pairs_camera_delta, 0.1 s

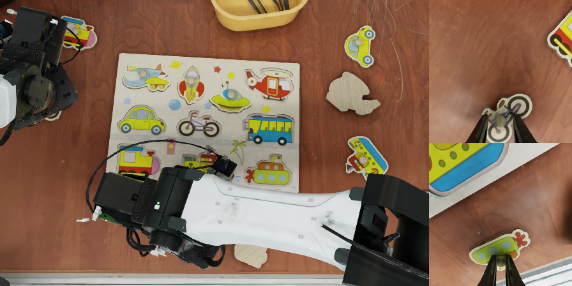R -39 141 828, 0 30 95, 86 48 -15, 11. L -267 -71 888, -17 -2 99, 87 -47 14, 29. Camera 850, 1 -30 -96

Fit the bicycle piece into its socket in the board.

R: position x=-5 y=-9 z=-24 rotation rx=+1.4 ry=-3.8 rz=+1.2 grip=-11 | L: position x=+1 y=+0 z=+0 rotation rx=+0.0 ry=-0.2 rz=+0.3 grip=+1
